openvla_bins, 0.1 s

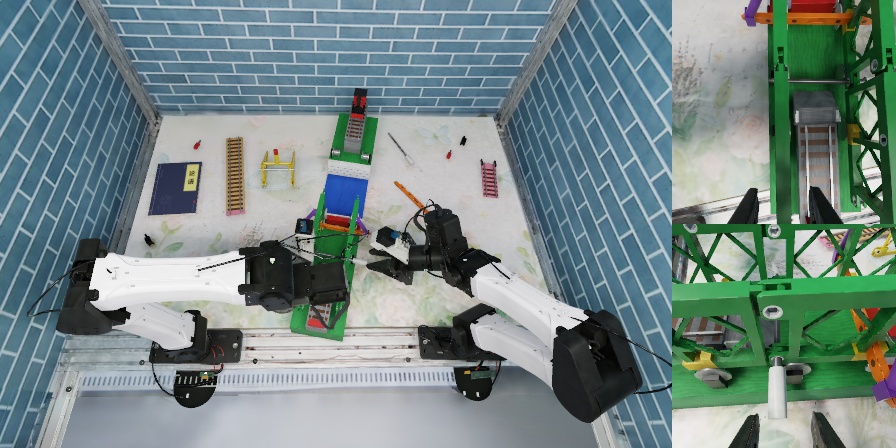R 88 84 850, -85 8 53, 23 -84 49, 33. L -69 106 741, 7 -1 100, 98 18 -7, 33. Camera 890, 2 -49 -87

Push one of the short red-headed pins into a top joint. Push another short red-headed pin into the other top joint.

134 122 125 127 135 135 100 125 119 126 124 130 127 101
